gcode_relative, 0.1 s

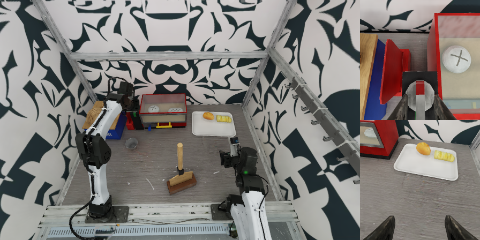R 248 -299 170, 84 12 -54, 15 -99 2, 69. L 541 222 198, 59 0 -81, 1 -100 0, 35. Camera -120 -47 884, 63 -1 -78, -2 -100 0

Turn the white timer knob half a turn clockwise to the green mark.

T1 G91 G1 X0.0 Y0.0 Z0.0 A0.0 B0.0 C0.0 S69.8
T2 G91 G1 X0.0 Y0.0 Z0.0 A0.0 B0.0 C0.1 S32.6
